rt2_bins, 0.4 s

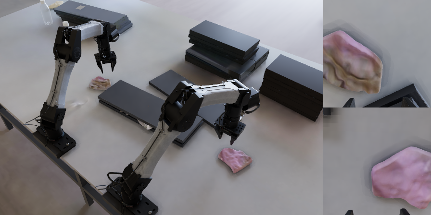R 409 -358 84, -2 0 -100, 4 -100 0, 48. L 420 363 85, -2 0 -100, 86 -51 -2, 50. Camera -326 -648 937, 56 48 -67, 65 -76 0

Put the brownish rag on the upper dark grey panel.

0 126 128 100 128 128 128 127 124 125 100 127 130 121 122
